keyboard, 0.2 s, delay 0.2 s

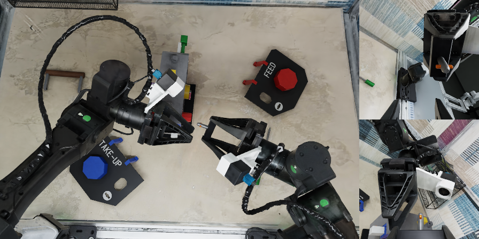R 71 650 183, -89 4 46, 31 -69 65, 45. L 19 695 191, 94 13 -32, -13 -71 -69, 34. Camera 1002, 1 95 30, 100 -1 0

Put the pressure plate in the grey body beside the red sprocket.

R> f8 s1 x45 L> a1
